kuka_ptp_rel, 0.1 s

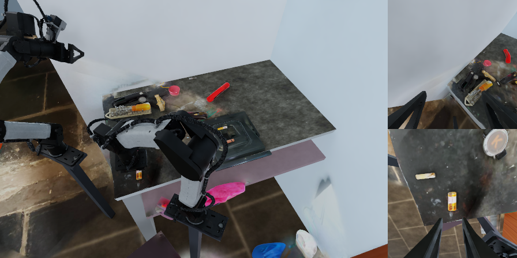R joints 85 86 54 -52 8 50, 44 -48 70, 14 9 -99, 56 -83 0, 35. L joints 18 51 65 -48 16 9, 277 350 313, 84 -2 -54, -1 -100 2, 94. Camera -246 -417 806, 58 27 -77, 42 -91 0

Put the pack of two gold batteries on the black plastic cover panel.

R: PTP_REL {A1 -0.09, A2 0.26, A3 -0.32, A4 0.57, A5 -0.01, A6 -0.24}
